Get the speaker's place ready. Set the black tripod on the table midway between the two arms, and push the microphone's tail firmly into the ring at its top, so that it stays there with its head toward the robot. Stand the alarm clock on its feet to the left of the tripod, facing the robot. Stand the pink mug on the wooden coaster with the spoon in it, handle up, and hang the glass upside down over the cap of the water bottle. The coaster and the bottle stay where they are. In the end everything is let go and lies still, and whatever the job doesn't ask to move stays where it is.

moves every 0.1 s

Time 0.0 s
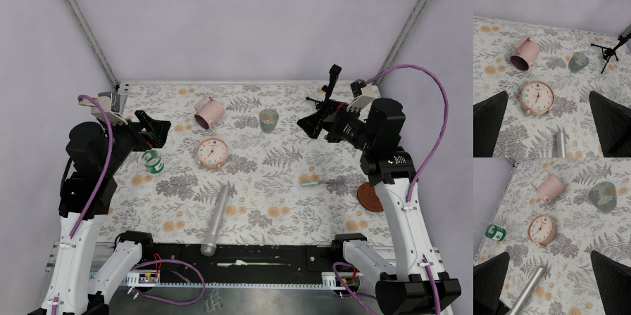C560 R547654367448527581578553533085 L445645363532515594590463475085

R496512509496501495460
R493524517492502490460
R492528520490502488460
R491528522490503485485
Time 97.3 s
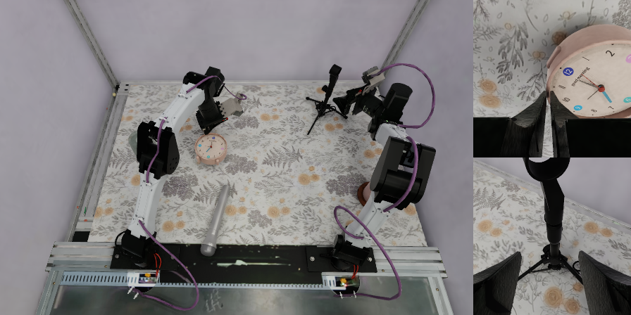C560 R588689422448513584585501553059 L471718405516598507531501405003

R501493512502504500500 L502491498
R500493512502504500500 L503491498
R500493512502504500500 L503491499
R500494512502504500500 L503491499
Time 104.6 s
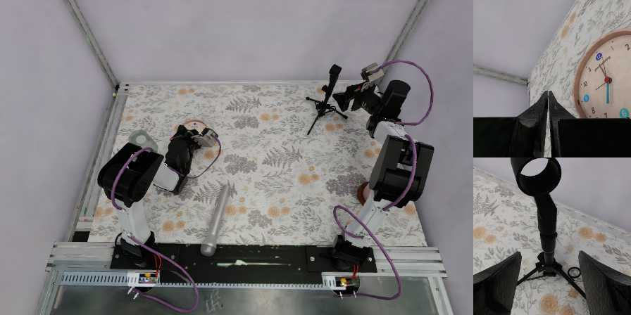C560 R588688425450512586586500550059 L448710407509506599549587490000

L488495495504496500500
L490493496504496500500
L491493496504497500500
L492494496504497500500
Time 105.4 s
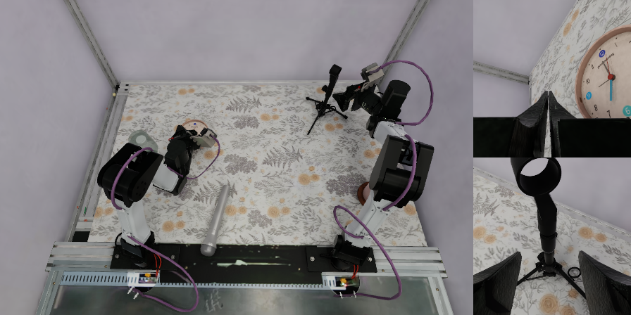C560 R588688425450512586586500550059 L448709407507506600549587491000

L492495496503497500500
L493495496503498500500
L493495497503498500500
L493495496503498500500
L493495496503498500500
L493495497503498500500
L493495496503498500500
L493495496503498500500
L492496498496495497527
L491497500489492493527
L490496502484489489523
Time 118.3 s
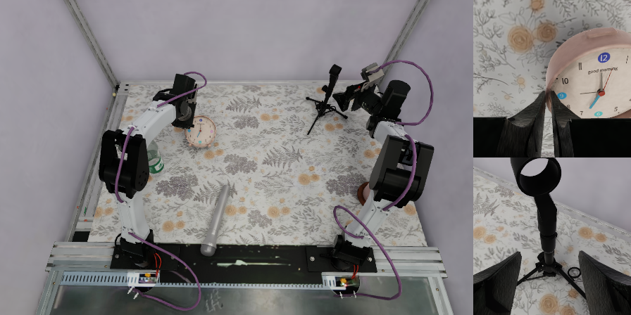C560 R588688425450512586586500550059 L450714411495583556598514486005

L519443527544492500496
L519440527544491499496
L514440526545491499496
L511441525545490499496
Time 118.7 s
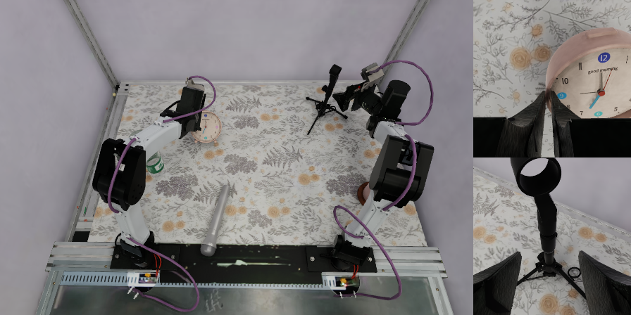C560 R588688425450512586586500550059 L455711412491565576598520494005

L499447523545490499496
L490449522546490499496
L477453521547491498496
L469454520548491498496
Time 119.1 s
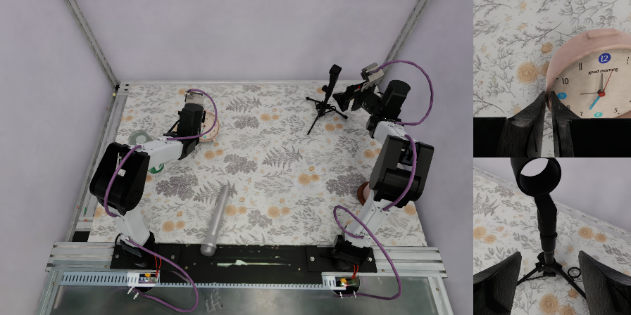C560 R588688425450512586586500550059 L452713414487542590597522504005

L465456519547492498496
L460462518544491499496
L472462517536492499496
L480470513531494499496
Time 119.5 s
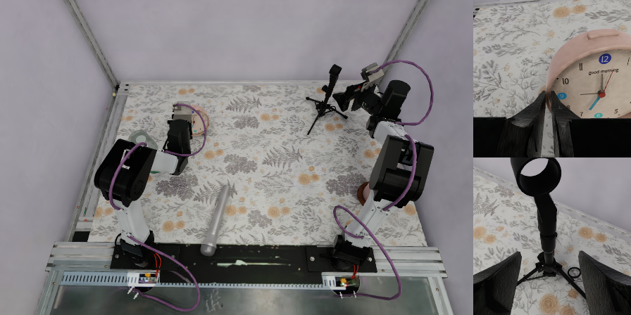C560 R588688425450512586586500550059 L442714417482517597597520515005

L485476508526496500496
L487478506523496499496
L489482505519497499496
L493486503515497499496
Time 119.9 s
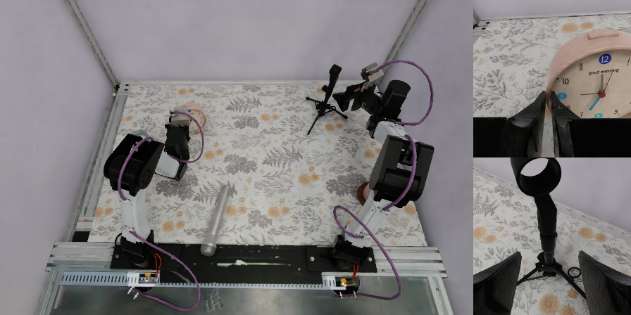C560 R588688425450512586586500550059 L439714418480504598597517519005

L496489502512498499496
L496491501510498499496
L496493500508498500496
L496496500506498500496
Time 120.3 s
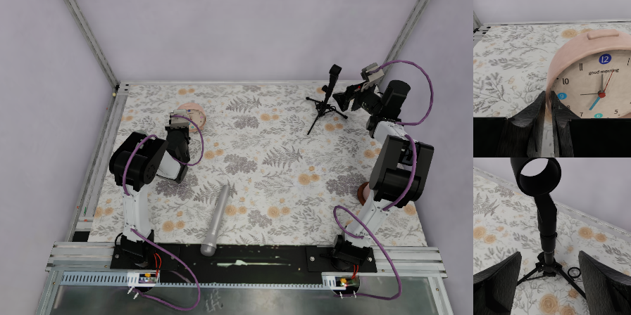C560 R588688425450512586586500550059 L439715419480499598597515520005

L496498500505498500496
L496498499504498500496
L497499499503498501496
L497501499503498501496
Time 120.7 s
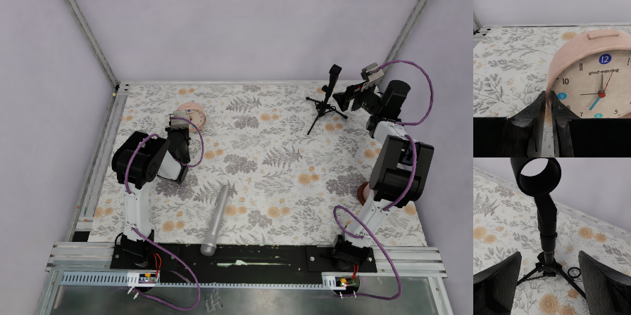C560 R588688425450512586586500550059 L439715419480496598597514520005

L496501499
L497500499
L497500499
L497500499
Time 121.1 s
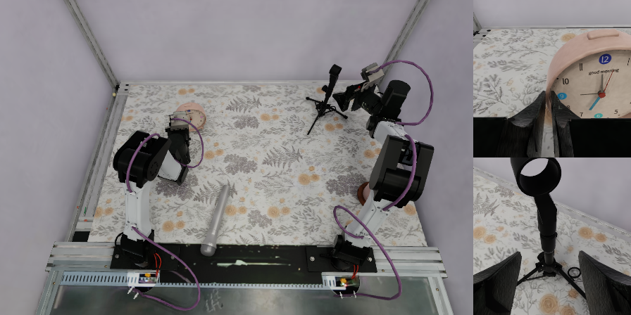C560 R588688425450512586586500550059 L439716419480495598597513521005

L497500499
L497500499
L497500499
L497500499
L497500499
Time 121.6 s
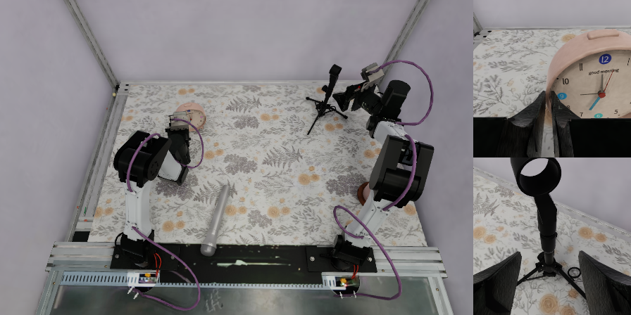C560 R588688425450512586586500550059 L439716419480494598597513521005

L497500499
L497500499
hold
hold
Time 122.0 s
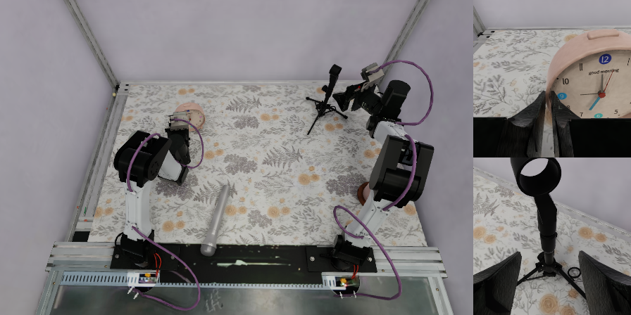C560 R588688425450512586586500550059 L438715419478494597596514522005

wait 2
R494501509 L500501500499500500540
R488502518 L500500500499500500540
R484503525 L501500500499501500539
R481505527 L502499500500501499509
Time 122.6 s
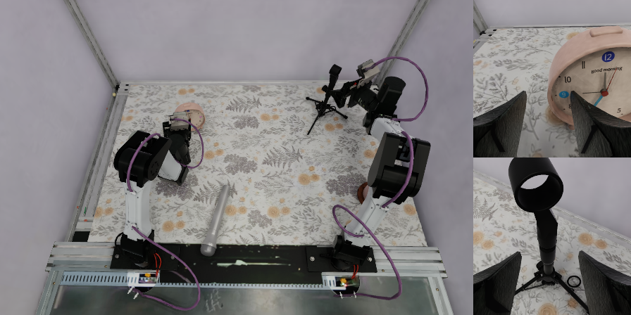C560 R585688430450511586586498551059 L438716419477495597596515523047

R485506522 L508495491501501499505
R490504518 L513490482
R494502512 L521485473500502498500
R496501509 L529472469502503497500
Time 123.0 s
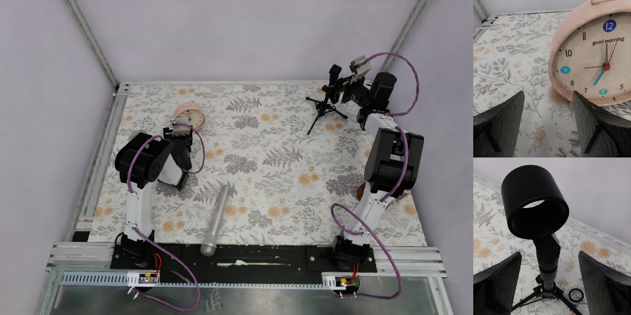C560 R582689435450511586586498550059 L439719413477500597595519523050

R497502506 L531464467502504496510
R497502504 L528467464500504495510
R497504503 L521479467497503495507
R497504503 L519489465493504495500
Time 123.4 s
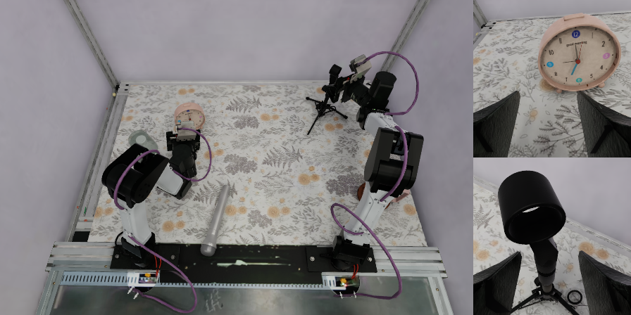C560 R582688435451511586587498550059 L446711403480499598596518520060

R497504502 L518496462491505494500
R497503502 L519499456488506494500
R497503502 L515499468491504494500
R497503502 L514502467490504495500
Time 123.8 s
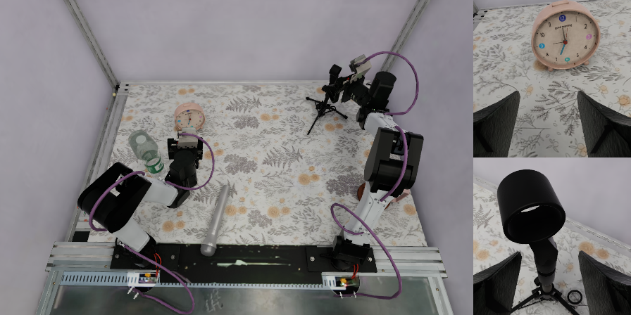C560 R582689435451511586587498550059 L451708391485508599598516514060

R497503502 L513507464488504495500
R497503502 L516510454485506496500
R496503502 L513504463488505495500
R497503502498500502460 L511506462487504495500
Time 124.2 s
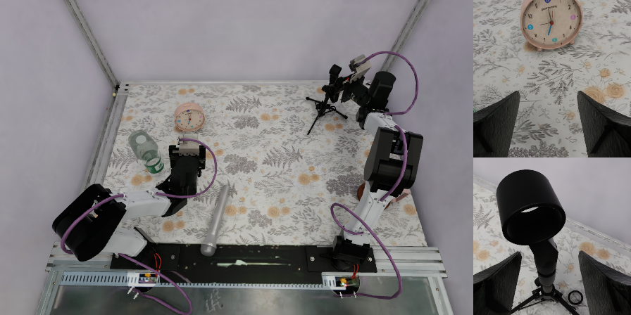C560 R582689436450511586587498550054 L455706380491518598599514506060

R497502501499500502460 L509513459485503497500
R499501501499500501460 L514513452483505497500
R500501501500500501478 L510508462487503497500
R500501501500500501478 L508504462487502496500
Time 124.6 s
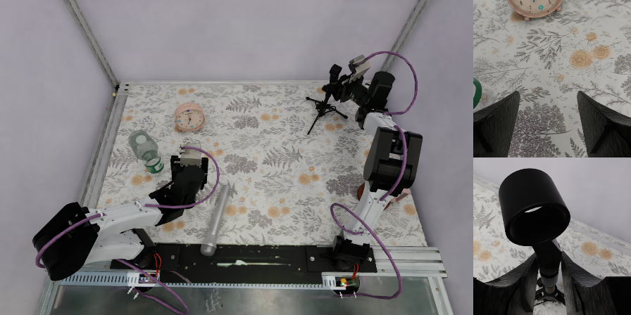C560 R581689436450511586587499550022 L459709369497529596599514498060

R500500501500500501478 L509501462487501496500
L515497456487503495500
L511494465490501494500
L507496463489500495500
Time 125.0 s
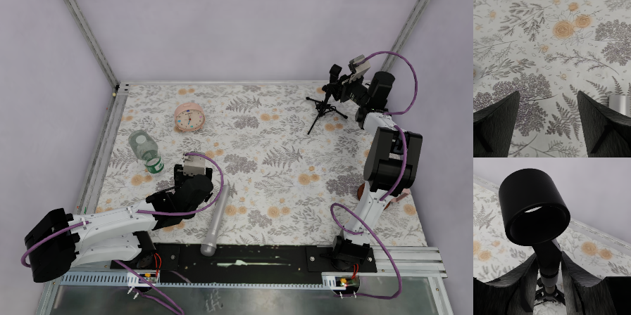C560 R581689436450511586587499550022 L463710357504542591599512491060

L505498461488499496500
L510495454488501495500
L506493464491499495500
L503494464490498495500
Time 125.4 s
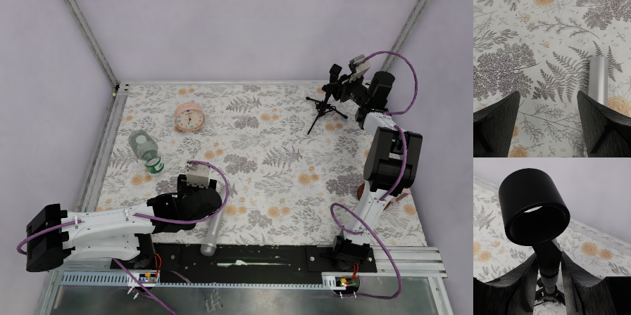C560 R581689436450511586587500550022 L467711344509552585598509484060

L502494462490498496500
L507493456488500495500
L506494464490500496500
L503496464489499496500
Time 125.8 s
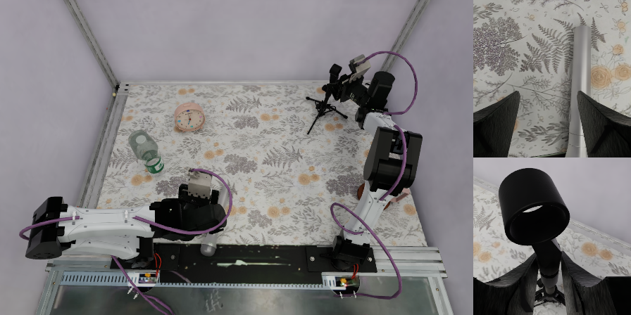C560 R582689436450511586587500550022 L470709334513559580598505480060

L504498460487499496500
L509497452485501495500
L506497464488500496500
L504502466487499497500
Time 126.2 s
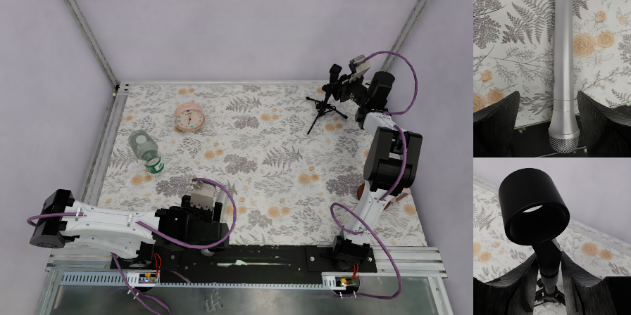C560 R582689436450511586587500550022 L473710322517566573597501476060

L504506467486499498500
L505505471488500498500
L506510477488500499500
L504514486489499500500
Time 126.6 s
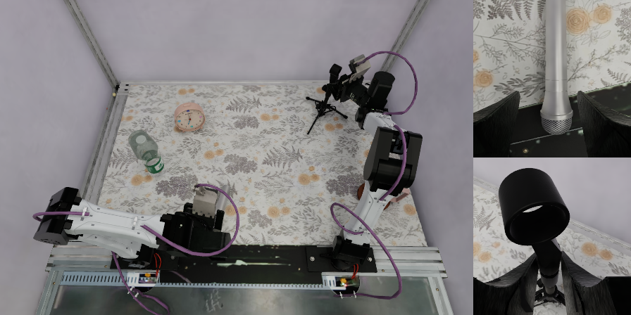C560 R582689436450511586587500550022 L474713316518573566597500474060

L504515489490499500500
L504517492491499500500
L500517496493499501500
L499516497494500502500
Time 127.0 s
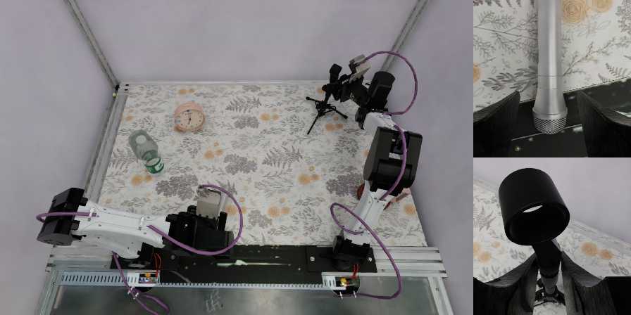C560 R581689436450511586587500550022 L476717314517577562597498475060

L499514498495500502500
L499512498495501502500
L498511498496500502500
L498511498496500502500
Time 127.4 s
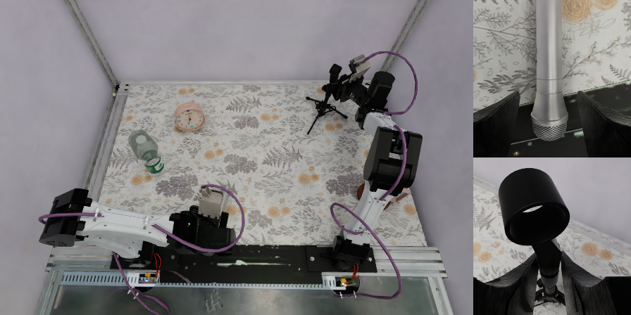C560 R581689436450511586587500550022 L476721315516578560597499475060

L498510498496500502500
L497507498497500502500
L497504497497500501500
L496503496
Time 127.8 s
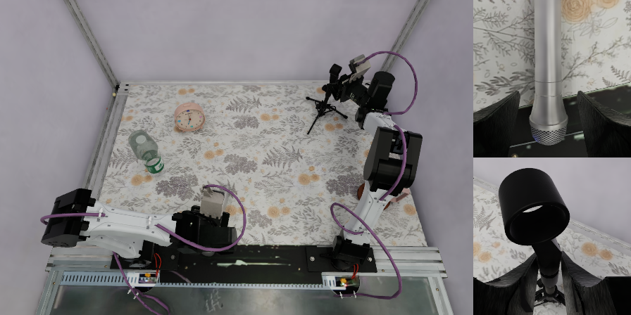C560 R581689436450511586587500550022 L477722315516579559597499475060

L496503496
L495503497
L495502497
L495502497
L495502497
L495502497
L495502497
L496501497
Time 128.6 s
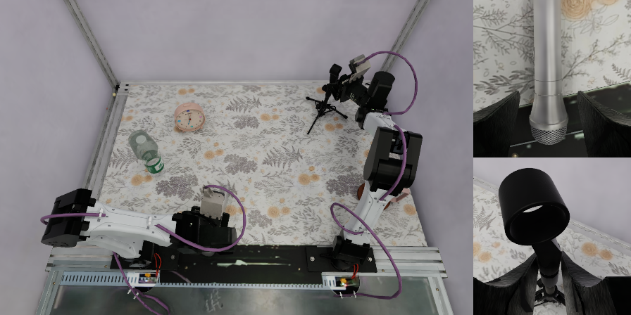C560 R581689436450511586587500550022 L477723315516580558597499474060

L496500498
L497500499
L496499499
L496499500
L496499500
L497499500
L497499500
L497499500
L497499500
L497499500
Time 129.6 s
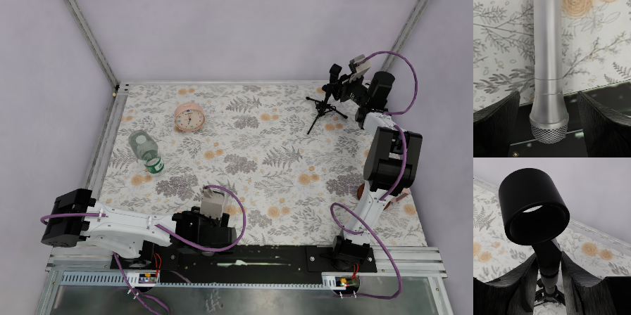C560 R581689436450511586587500550022 L476723314516581557597500474060

L497499500
L498499500
hold
hold
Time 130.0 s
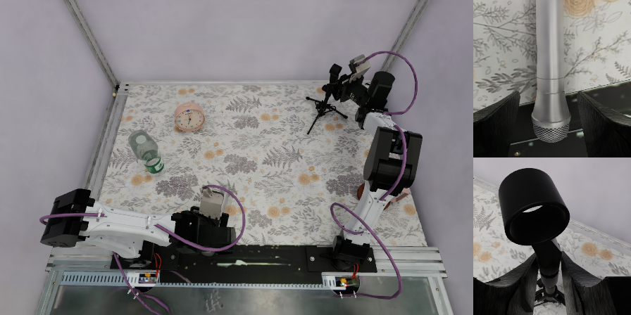C560 R581689436450511586587500550022 L476723314515581557597500475060

hold
R500491501503500499490
R500481502507500498490
R500471503510500497490
R500461503513499496490
R499445502514499496490
R499429501514500496490
R493415499515502497490
R492419498515502497490
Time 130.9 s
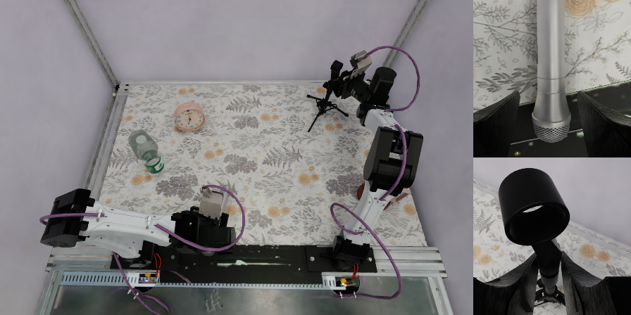C560 R582686437452512587587501549022 L476723314515581557597500475060

R491426495516501497490
R486419492516502497490
R490425493516502497490
R492427493516501497490
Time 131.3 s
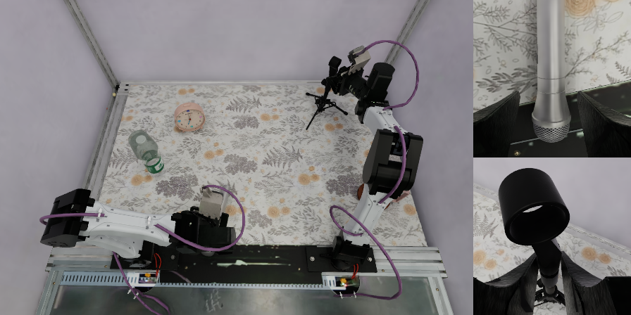C560 R579682437453513587588501547022 L476723314515581557597500475060

R495429494517500497490
R484421490518505498490
R484424490518505499490
R484425489518503498490
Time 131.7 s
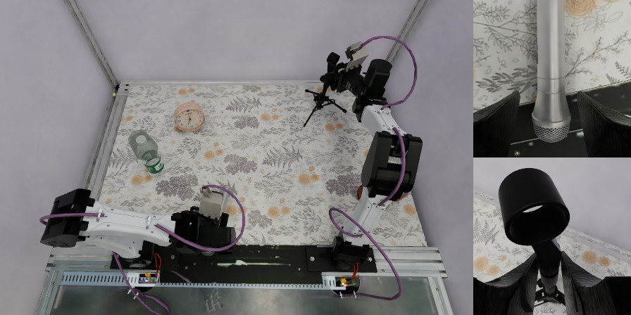C560 R576677437456512589589500545022 L476723314515581557597500475060

R476420484519505500490
R472427482517510501490
R476435484515509501490
R469435482515510502490
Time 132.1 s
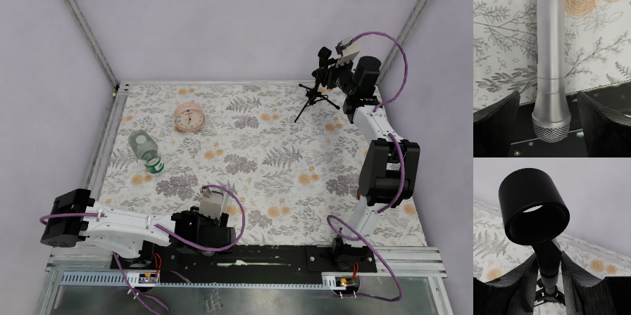C560 R566669434460509591591499541022 L476723314515581557597500475060

R472436482515512503490
R472442480514517504490
R465444478514517506490
R467444479514517507490
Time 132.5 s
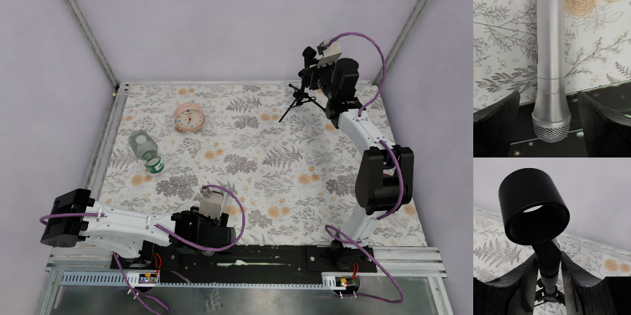C560 R553667431469509595595499531022 L476723314515581557597500475060

R471448480514518507490
R475452481514520508490
R479455481514520508490
R477456481514520509490
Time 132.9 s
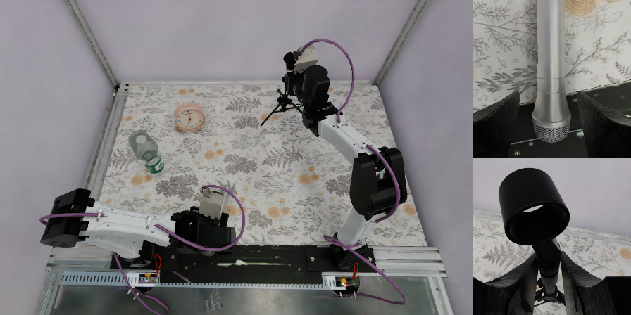C560 R539670427481512598598500519022 L476723314515581557597500475060

R477455482514520510490
R478457484514520510490
R477462486513520511490
R476467489512520511490
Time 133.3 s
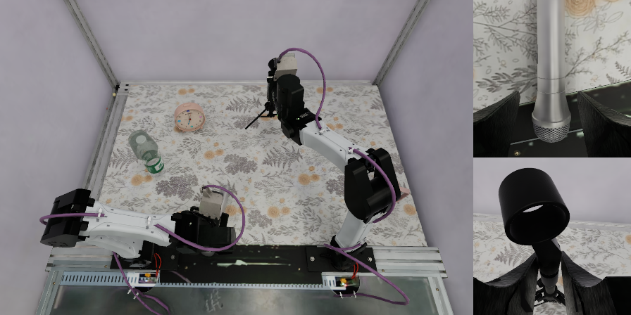C560 R528671421494512599600500506022 L476723314515581557597500475060

R475470492511520511490
R472469492511520511490
R471467490511520511490
R473467489510520511490
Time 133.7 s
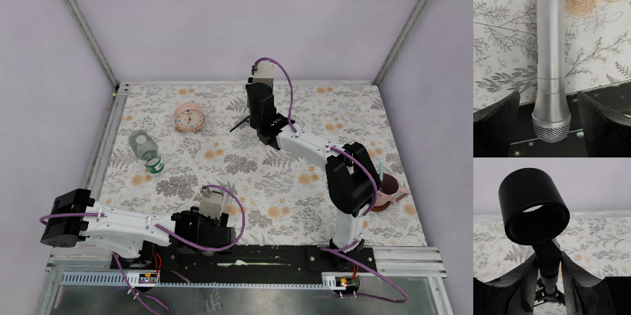C560 R515674419508511599600500492022 L476723314515581557597500475060

R474473488509520511490
R475480487507521510490
R481483489506519509490
R484490489505517508490
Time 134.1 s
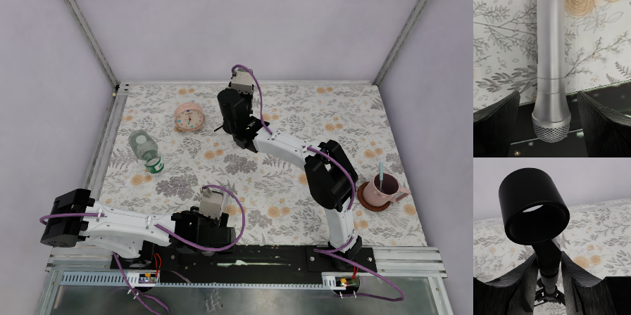C560 R503677416521510597598502479022 L476723314515581557597500475060

R487494489505516507490
R493497492506514507490
R496500494506511506490
R501497496506508506490
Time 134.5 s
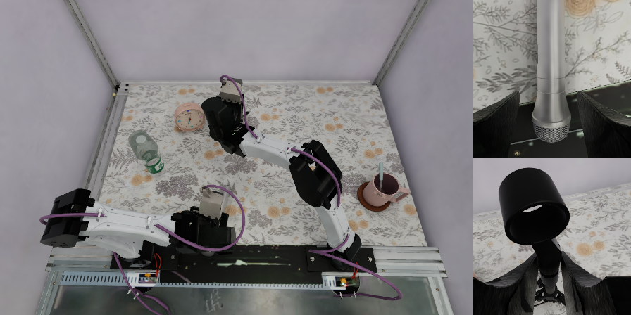C560 R498685414529511595596501471022 L476723314515581557597500475060

R504492498507507507490
R505486499507506508490
R504485499507505508490
R504490498506504506490
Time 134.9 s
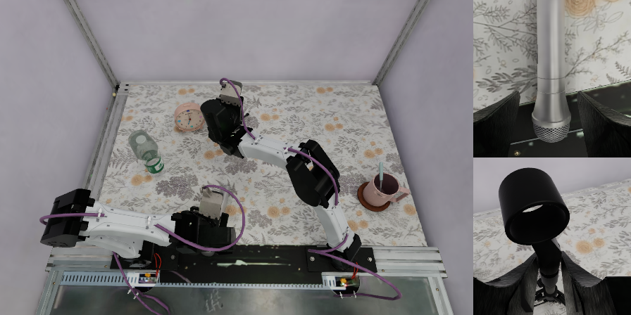C560 R499686414531511594595502469022 L476723314515581557597500475060

R504494498504503504490
R504497498503503502490
R503497498502502502490
R503495498502502502490
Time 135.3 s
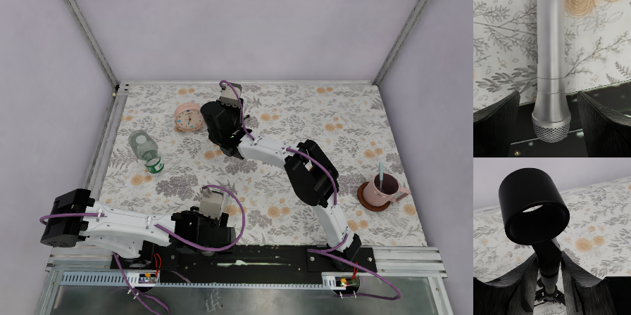C560 R499689414531512594595501468022 L476723314515581557597500475060

R504496498502502501490
R504499497501502500490
R504502497
R504502497
R504501497
R504501497
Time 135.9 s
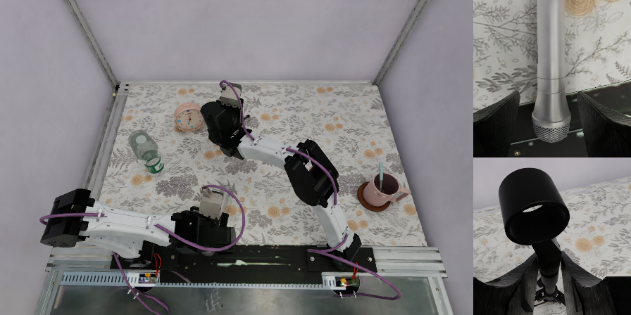C560 R499689414531511594595501468022 L476723314515581557597500475060

R504501497
R503501497
R504501497
R504501497
R503501497
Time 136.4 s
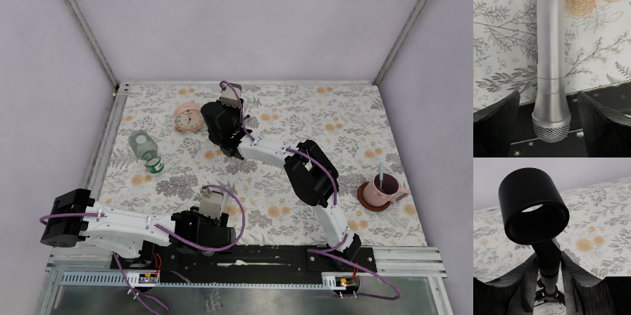C560 R499689414531511594595501468022 L476723314515581557597500475060

R504501497
R503501497
R503501497
R504501497
R504501497
R503501497500502499540
R503501497500501499540
R503501497500501499540
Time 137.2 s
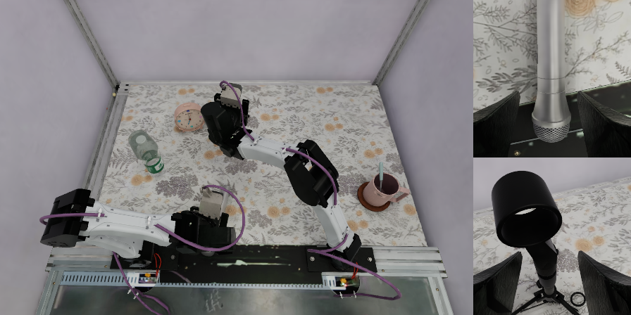C560 R499689414532511594595501468060 L476723314515581557597500475060

R503501498500501499507
R503500498
R502500498
R502500498
R502500498
R497497484500500500500
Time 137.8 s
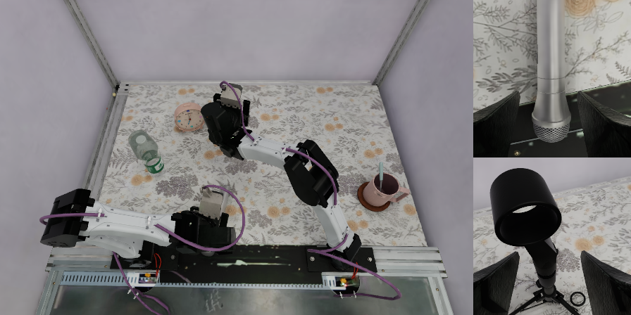C560 R499689414532511594595501468064 L476723314515581557597500475060

R492495471
R490493464500496501500
R492485464501492502500
R502478474502488503496
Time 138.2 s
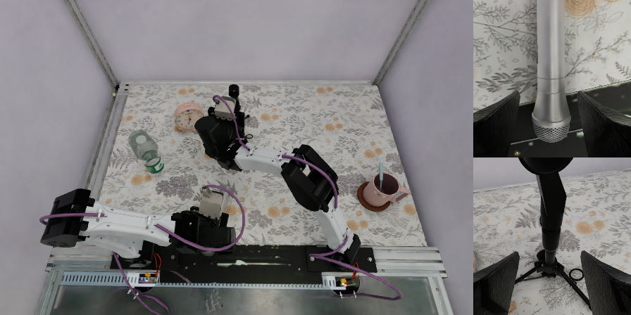C560 R495695404527513595596496473064 L476723314515581557597500475060

R507470486503484505500
R507469496504478506500
R506472502504473506500
R506476506504471505500
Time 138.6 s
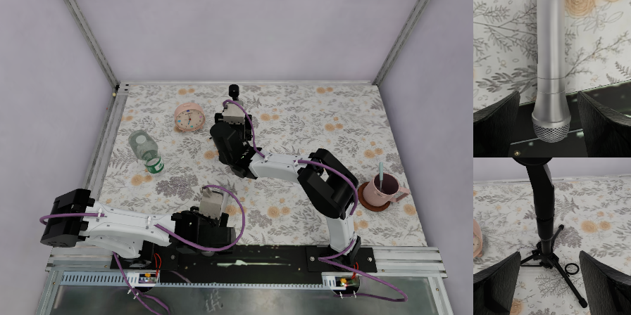C560 R498693400509514599600498491061 L476723314515581557597500475060

R506476508504470505500
R502475507505468504500
R499474504505467504500
R499474502505466504500
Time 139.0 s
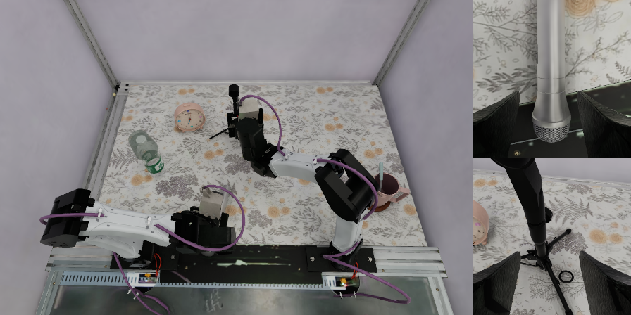C560 R502693403484516597599500516061 L476723314515581557597500475060

R499474500505466504500
R499475499506465504500
R498475497506465504500
R498476495506464504500
